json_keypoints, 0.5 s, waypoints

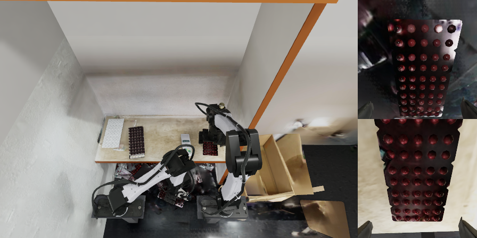R 298 -194 414, -2 -1 -100, -6 -100 1, 92. L 140 4 53, 0 3 -100, -93 36 1, 92. Camera -159 -25 1310, 57 0 -82, 1 -100 1
{"right": {"points": [300.3, -193.5, 534.3, 300.9, -138.3, 413.9, 294.8, -250.0, 414.7]}, "left": {"points": [140.7, 0.1, 172.7, 88.4, 23.9, 53.5, 192.6, -16.6, 52.0]}}

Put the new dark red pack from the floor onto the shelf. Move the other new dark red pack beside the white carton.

{"right": {"points": [300.1, -194.6, 500.6, 300.9, -139.5, 380.2, 294.7, -251.1, 380.9]}, "left": {"points": [135.6, 2.8, 133.3, 82.6, 25.9, 14.2, 186.7, -14.9, 12.5]}}
